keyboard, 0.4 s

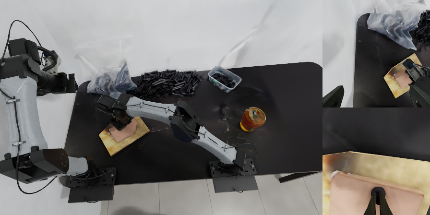R -198 813 396, -18 97 18, 68 -1 73, 7. L -373 547 415, -2 90 44, 100 -3 9, 92. Camera 858, -1 86 51, 100 1 0

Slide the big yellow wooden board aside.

R> d15 r35 w1 x7
